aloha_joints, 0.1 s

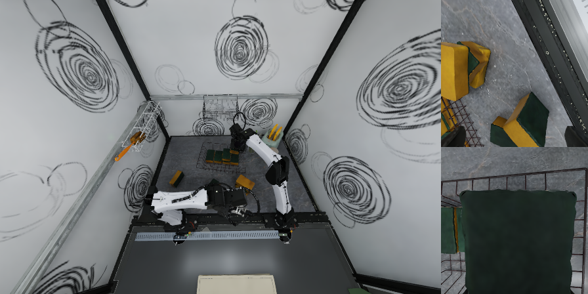R joints 31 125 127 -69 7 43, 443 -52 188, 39 10 -91, -17 -97 -18, 52. L joints -84 80 73 -63 -11 39, 60 0 189, 22 -33 -92, -80 47 -36, 89. Camera -129 65 889, 64 -1 -77, -2 -100 0
[-1.474, 1.397, 1.276, -1.091, -0.193, 0.681, 0.96, 0.547, 2.188, 2.225, -1.207, 0.125, 0.742, 0.56]

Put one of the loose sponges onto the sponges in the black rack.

[-1.548, 1.452, 1.329, -1.242, -0.296, 0.811, 0.97, 0.564, 2.248, 2.273, -1.311, 0.222, 0.706, 0.20]
